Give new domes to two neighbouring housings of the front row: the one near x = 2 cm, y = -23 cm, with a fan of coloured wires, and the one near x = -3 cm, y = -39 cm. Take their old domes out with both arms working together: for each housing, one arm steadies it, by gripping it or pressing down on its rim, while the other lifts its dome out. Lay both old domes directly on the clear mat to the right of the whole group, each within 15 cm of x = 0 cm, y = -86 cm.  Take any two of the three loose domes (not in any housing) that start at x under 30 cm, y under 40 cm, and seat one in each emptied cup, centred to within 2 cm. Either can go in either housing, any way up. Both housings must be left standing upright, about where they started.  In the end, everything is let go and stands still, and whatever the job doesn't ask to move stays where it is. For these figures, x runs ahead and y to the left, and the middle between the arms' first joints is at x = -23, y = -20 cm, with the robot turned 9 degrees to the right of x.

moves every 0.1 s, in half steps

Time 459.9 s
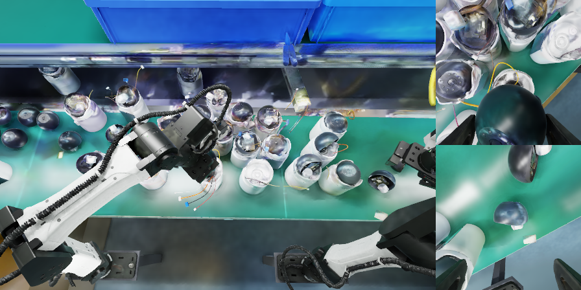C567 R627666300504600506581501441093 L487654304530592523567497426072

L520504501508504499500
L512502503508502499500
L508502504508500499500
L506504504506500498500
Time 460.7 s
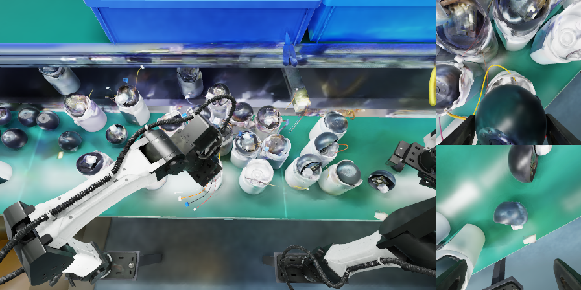C567 R627666300504600506581501441093 L488661304530593523567497425072

L506486502508500497500
L506480504508500497500
L504480502506500496500
L502480500506500498500
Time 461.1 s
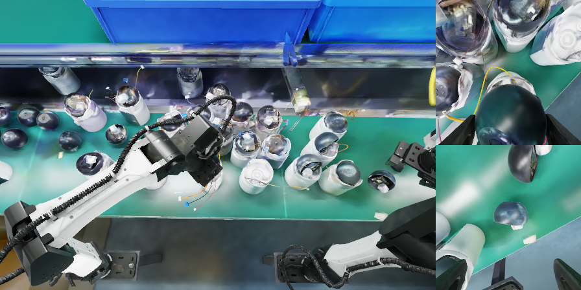C567 R627666300504600506581501441093 L489661304530592523566497425072

L502482500506500498500
L502482500506500498500
L502482502
L500482502
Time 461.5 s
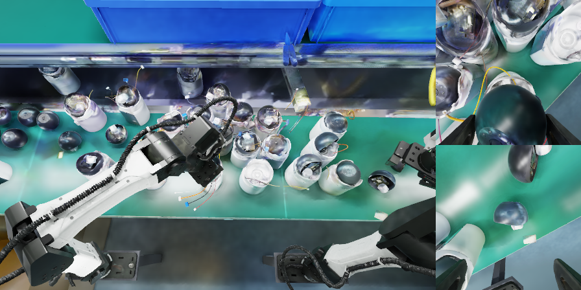C567 R627666300504600506581501441093 L489661304530592524566499425072

L500482502
L502482502
L502482502
L502484500
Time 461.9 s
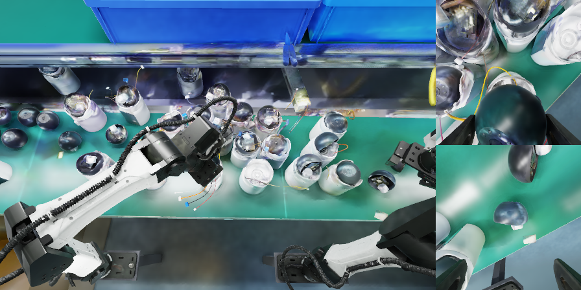C567 R627666300504600506581501441093 L489661304530592525566499425072

L502486500
L502490502
L502494502
hold
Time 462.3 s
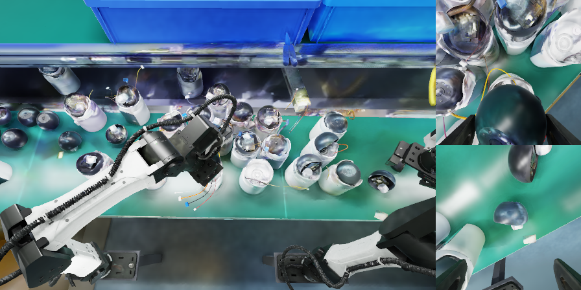C567 R627666300504600506581501441093 L489659304531591526566499425072

hold
L498504498
L500504498
L500504498
L498504498
L498504498
L498504498
hold
L498504500
L500510500
L500516500
L500520500
L500526500
L500532500
L500532500
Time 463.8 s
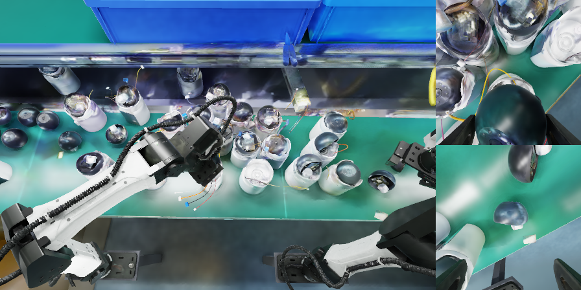C567 R627666300504600506581501441093 L489661304531591526566499425072

L500530500
L502530500
L500530500
L500530500
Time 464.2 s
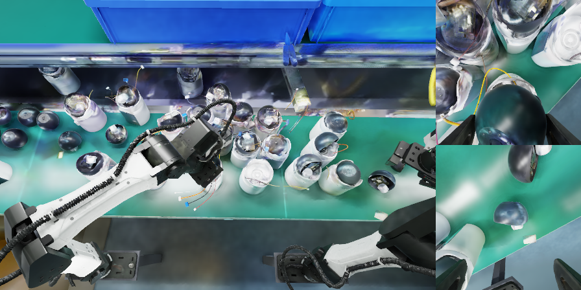C567 R627666300504600506581501441093 L489664304531592526566499425072

L502528500
L502528500
L502528500
L500530500
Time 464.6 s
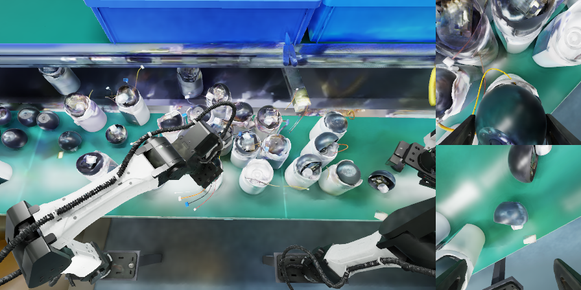C567 R627666300504600506581501441093 L489666304531592526566499425072

L500528500
L500528500
L500528500
L500530500
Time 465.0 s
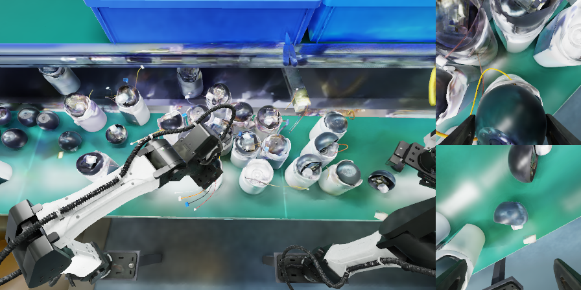C567 R627666300504600506581501441093 L489668304531591526566499425072

L500530500
L500530500
L500532500
L498528500
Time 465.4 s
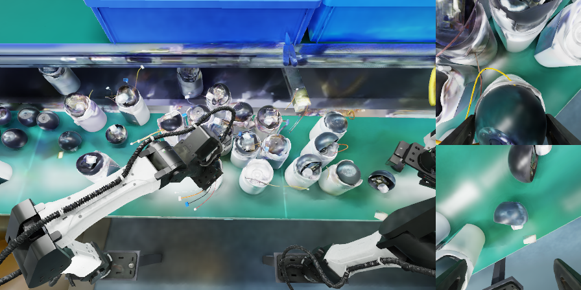C567 R627666300504600506581501441093 L489670304531591526566499425072

L498524500
L500500500
hold
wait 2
L500498500500500500518
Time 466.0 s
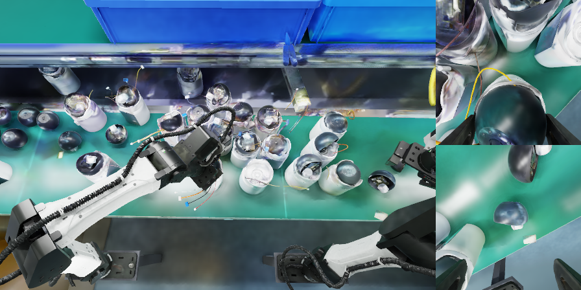C567 R627666300504600506581501441093 L489670304531591526566499425075

L500498500500500500518
L500496500500500500511
L500494500
L496474496
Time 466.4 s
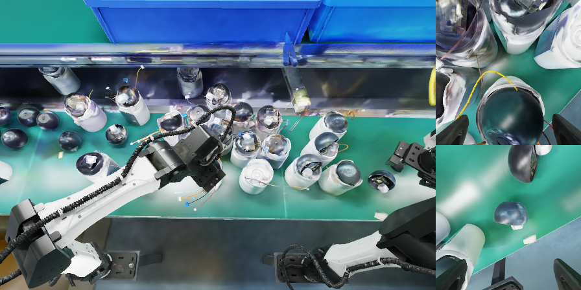C567 R627666300504600506581501441093 L490669305532591527566499425089

L491456491
L477434491498498502500
L463422488496494504500
L436432494494486506500
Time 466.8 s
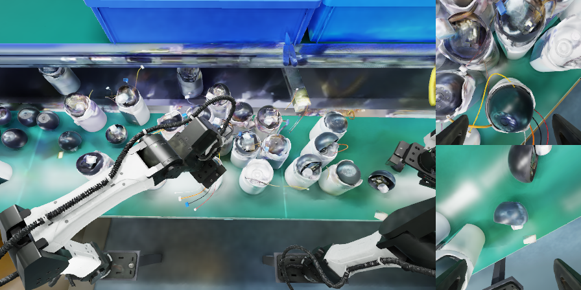C567 R627666300504600506581501441093 L490658305534589529566499425089

L418450503492478505500
L397478512488472507500
L393492519488468507500
L397498520488468507500
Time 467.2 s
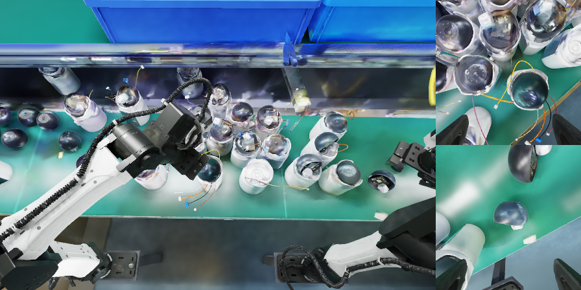C567 R627666300504600506581501441093 L477651309530590532575498434089

L399502518490468505500
L399508516490468505500
L399514516490468505500
L399524512488470505500
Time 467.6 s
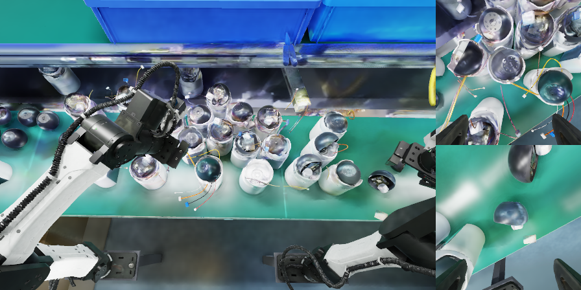C567 R627666300504600506581501441093 L464647314526589537584498446089

L399532510486470507500
L399534508486470507500
L401534508486470505500
L401534506488472505500
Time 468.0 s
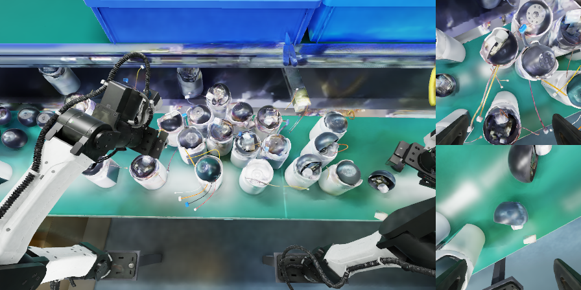C567 R627666300504600506581501441093 L449648319519590539592498460089

L401536506488472505500
L404536504488474505500
L404538504488474503500
L406538502490476503500
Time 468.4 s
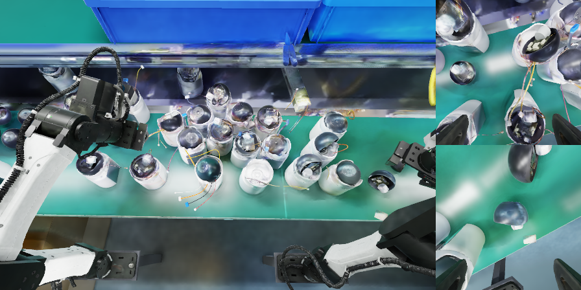C567 R627666300504600506581501441093 L434650322511591540597498476089

L408540500490476503500
L412538502492478503500
L413536507494478502500
L413538509496478502500
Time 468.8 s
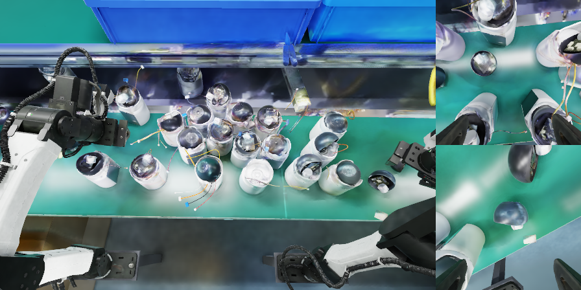C567 R627666300504600506581501441093 L420653323504592538600499491089

L413540511498478502500
L413542511498478502500
L413542513498478502500
L413544515498478502500
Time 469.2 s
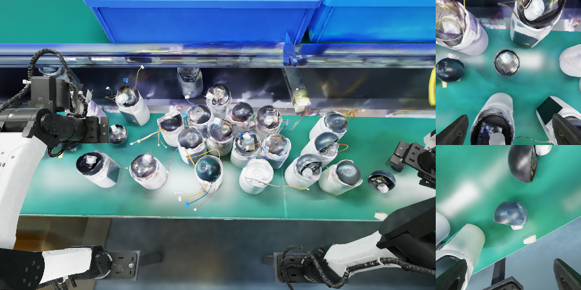C567 R627666300504600506581501441093 L406655325498592540600500505089

L413550515496478500500
L413560513494478500500
L413568513494478500500
L415572513494480500500
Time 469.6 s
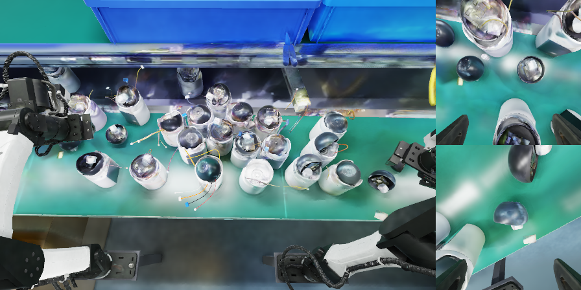C567 R627666300504600506581501441093 L393658326492591540598500518089

L415572513494478500500
L415572513496478498500
L417576511496478498500
L419580511496478498500
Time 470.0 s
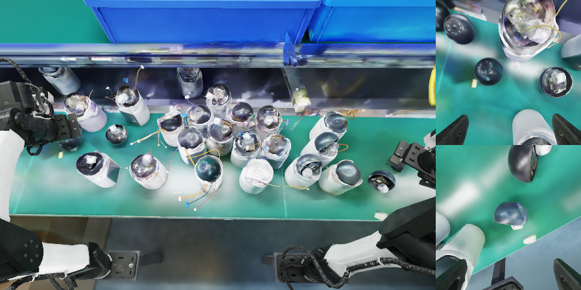C567 R627666300504600506581501441093 L380663328487591540595500531089

L421584511496478498500
L445572509496484498500
L454574505496486496500
L462572506496486496500
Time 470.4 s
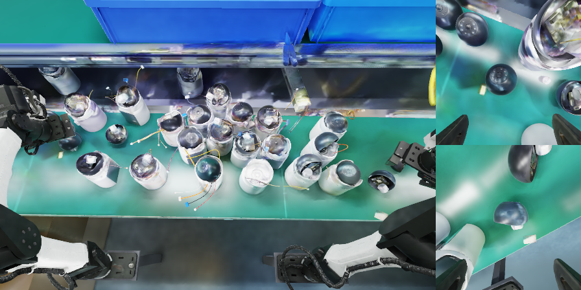C567 R627666300504600506581501441093 L372669330484590540593500537089

L460576503496486496500
L468572500494488496500
L476570498494490496500
L482566499494492496500
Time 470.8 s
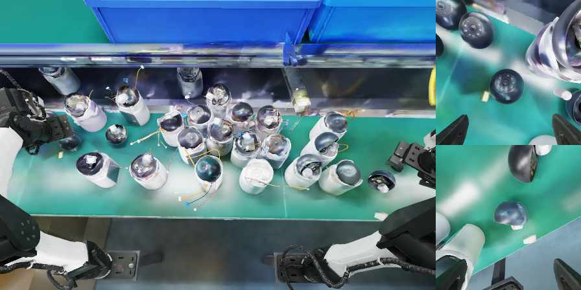C567 R627666300504600506581501441093 L368673332483590540592500540089

L486568497494492496500
L486568493492492496500
L489566491492492496500
L488564493494494494500
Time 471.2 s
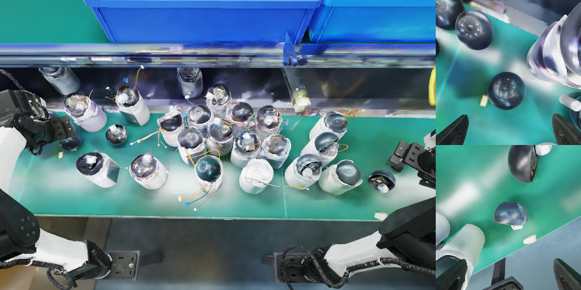C567 R627666300504600506581501441093 L368676333483590540592500540089

L489564491494494494500
L489562491492494494500
L491556489492494496500
L493552488492494496500
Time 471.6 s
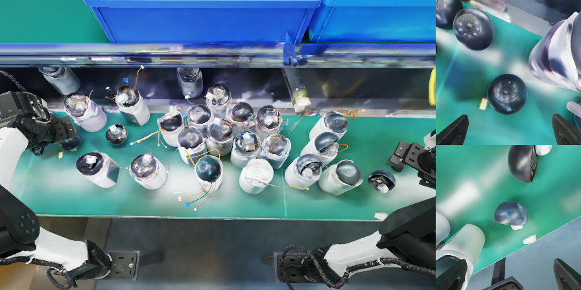C567 R627666300504600506581501441093 L367679334482590540591500540089

L493548486492494496500
L495548486492494496500
L495548484492494494500
L495548484492494494500
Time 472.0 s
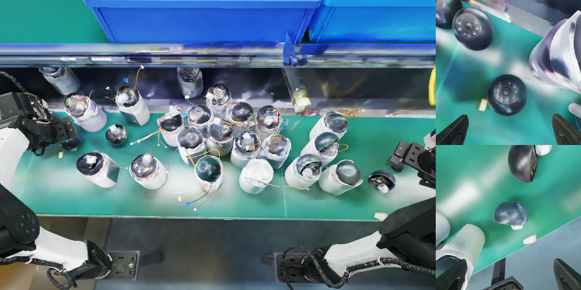C567 R627666300504600506581501441093 L367681333482590539591500541089

L495540486492494494500
L495524492496496498500
L498506500
hold
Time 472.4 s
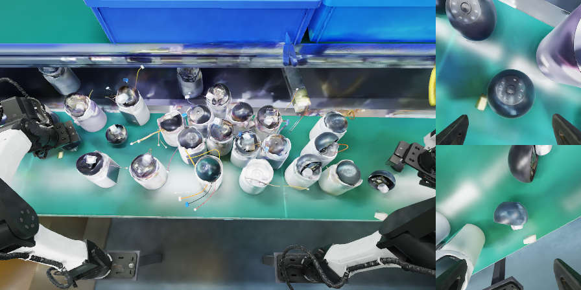C567 R627666300504600506581501441093 L366685332483591537590499543089

hold
hold
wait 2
L500516506
L497530512
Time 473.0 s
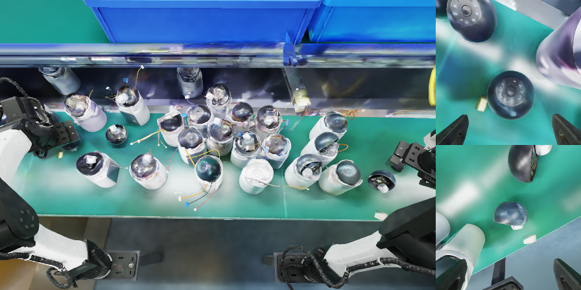C567 R627666300504600506581501441093 L366685332483591537590499543089

L497532510
L499536510
L499532510
L497528514
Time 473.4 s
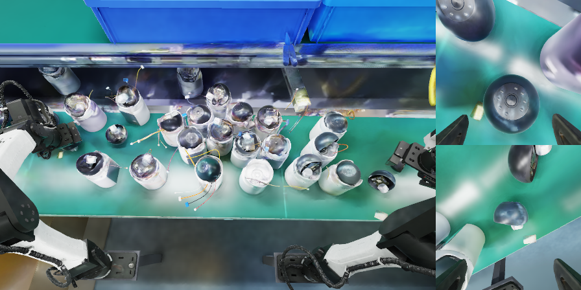C567 R627666300504600506581501441093 L365690333483591537590499543089

L499524510
L501522508
L501520508
L501522508
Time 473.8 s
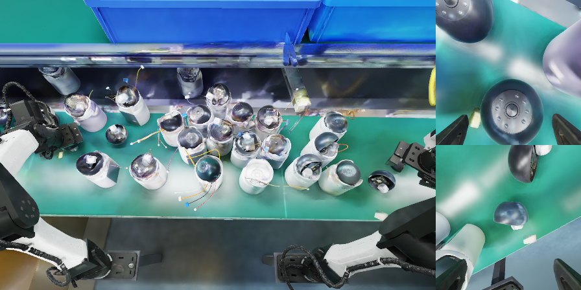C567 R627666300504600506581501441093 L365693335483591537590499543089

L502522506
L504522504
L502520504
L504516504
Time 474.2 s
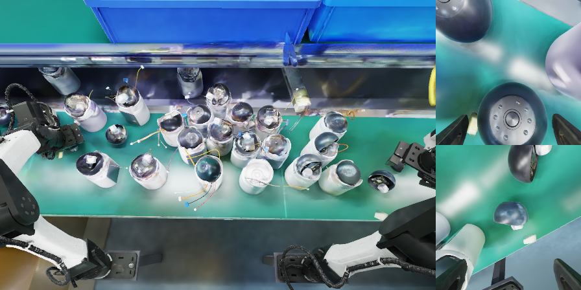C567 R627666300504600506581501441093 L365695335483591537590499543089

L504512504
L504510502498502498495
L504508500498502498495
L504508500498502498492
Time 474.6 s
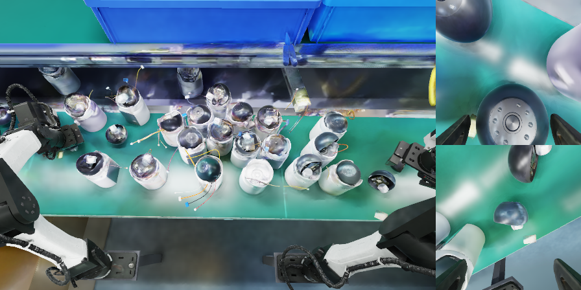C567 R627666300504600506581501441093 L364696335483591537590499543085

L504506500498500500492
L502504500498500500492
L502504500498500500492
L502502502500500500492
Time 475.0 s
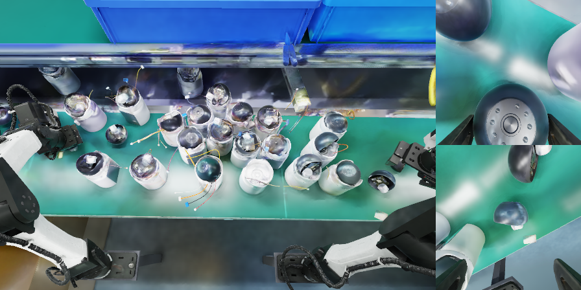C567 R627666300504600506581501441093 L365696335483591537590499543073

L502500502500502500492
L502500502500500500495
L500500500500500500495
L500500500500500500506
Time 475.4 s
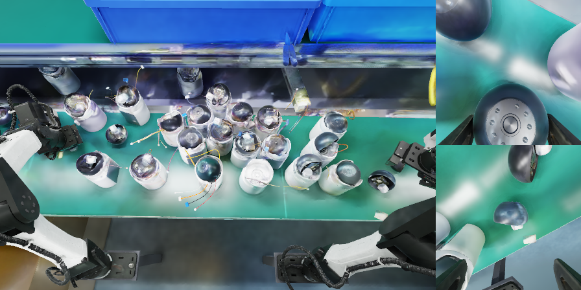C567 R627666300504600506581501441093 L365696335483591537590499543073

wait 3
L502482496
L504466492
L507438486
L509414479
L524376471500502500500
L536346472504506502500
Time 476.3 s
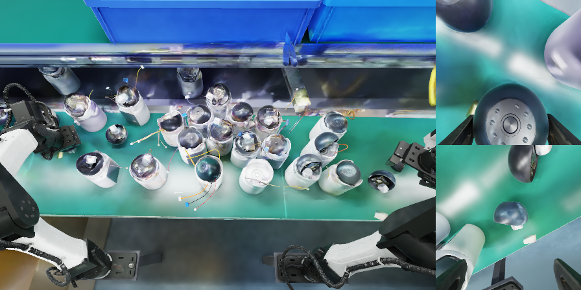C567 R627666300504600506581501441093 L366690332485593534590499543073

L555336479506510504500
L577348479504516504500
L589378482500516502500
L589400482498514502500
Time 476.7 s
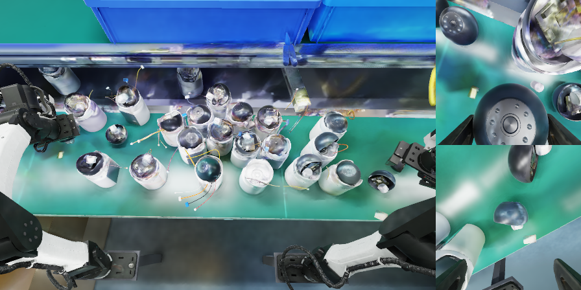C567 R627666300504600506581501441093 L377672333487592537594499535073

L583414485498512502500
L579414491500512502500
L577414493504510502500
L577414493506510504500
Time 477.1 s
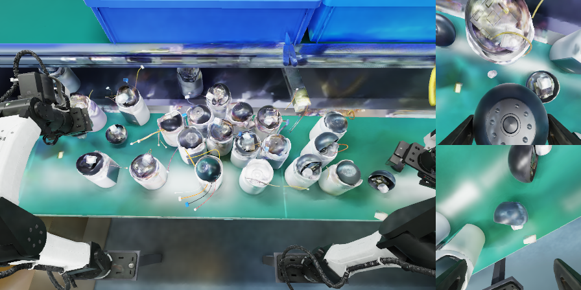C567 R627666300504600506581501441093 L390665334490593536596499527073

L579420489506510504500
L581420485504510502500
L579422483506510502500
L579424481506508502500
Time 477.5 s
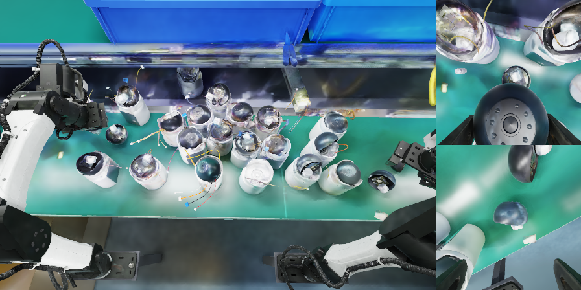C567 R627666300504600506581501441093 L405659336493593537598500519073

L580432477504508502500
L580434475504508502500
L578438473506508502500
L576444473504508502500
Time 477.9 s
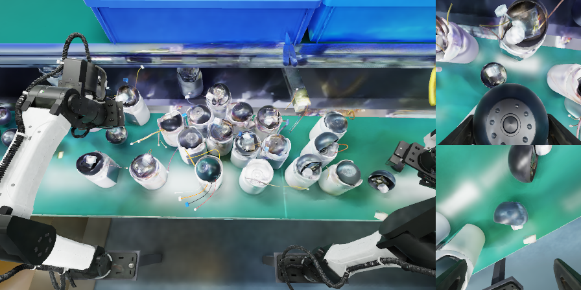C567 R627666300504600506581501441093 L419654335496593537599500511073

L574448471504508500500
L574448473504508500500
L574454471504508500500
L576460471502508502500
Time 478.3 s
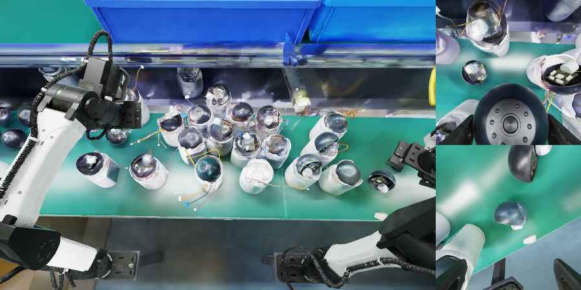C567 R627666300504600506581501441093 L434650332500592539600498503073

L574466471502508502500
L574470471500508502500
L572472468500508502500
L572470470502508502500
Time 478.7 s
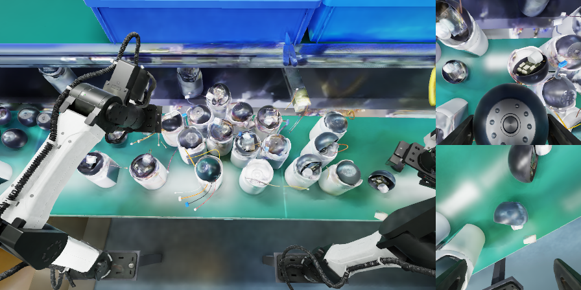C567 R627666300504600506581501441093 L448648329504592539600498496073

L570472468502508502500
L570472468504508502500
L570474466504508502500
L570474466504508502500
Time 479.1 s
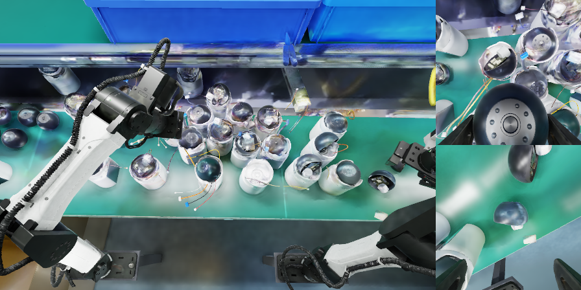C567 R627666300504600506581501441093 L462646325508592539599497488073

L568476466504508502500
L566476466506506502500
L566478466506506502500
L566478466506508502500
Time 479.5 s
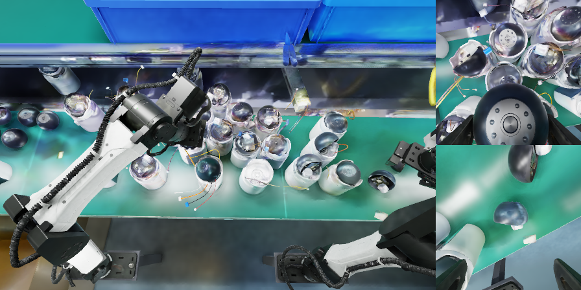C567 R627666300504600506581501441093 L477645320511591540598497481073

L566480466506508502500
L564482466508508502500
L564484464508508502500
L566484464508508501500
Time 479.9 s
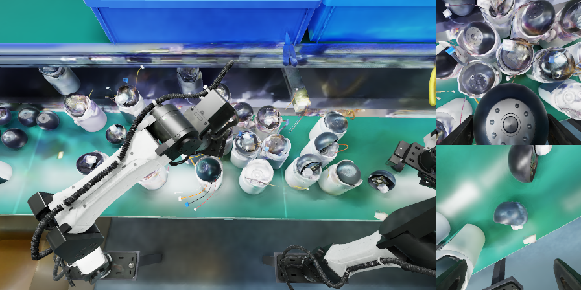C567 R627666300504600506581501441093 L490646315514590540596496473073

L566484466510508501500
L564486466510508501500
L564488466510508501500
L566490466512508501500
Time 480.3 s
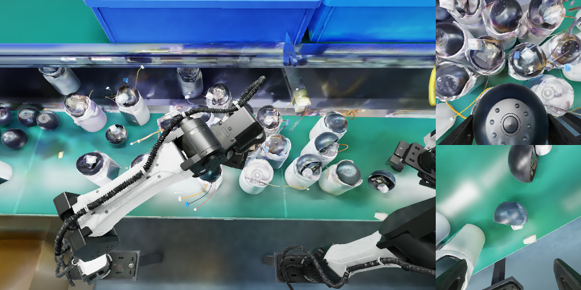C567 R627666300504600506581501441093 L502647310518589541594496467073

L566492468512508501500
L566496468512508499500
L566500472512508499500
L562504478514508499500
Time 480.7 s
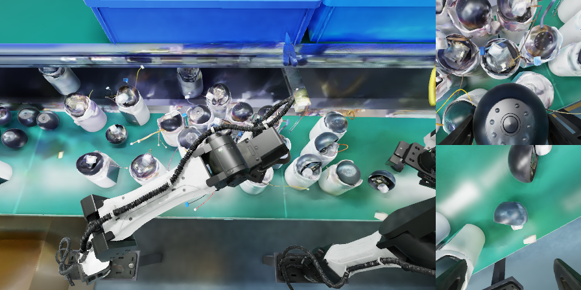C567 R627666300504600506581501441093 L515651303520588542592498460073

L545494489514504497500
L538496496512504495500
L536492502514502493500
L538494504514502493500
